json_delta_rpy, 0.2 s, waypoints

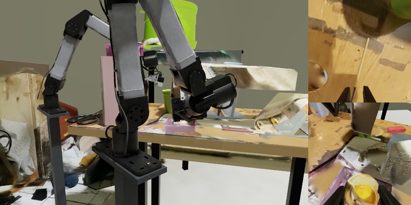R 261 -254 62, 52 77 -36, 84 -54 6, 47. L 345 74 46, 16 -12 -98, -57 -82 0, 19. Camera -265 -733 238, 63 75 -20, 77 -64 1

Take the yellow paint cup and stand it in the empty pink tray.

{"right": {"position": {"x": -9.2, "y": 4.9, "z": -6.7}, "rotation": {"roll": 2.9, "pitch": 1.3, "yaw": 1.0}, "grip": 0.47}, "left": {"position": {"x": -0.6, "y": -0.7, "z": -0.2}, "rotation": {"roll": 0.3, "pitch": 0.6, "yaw": -0.2}, "grip": 0.22}}
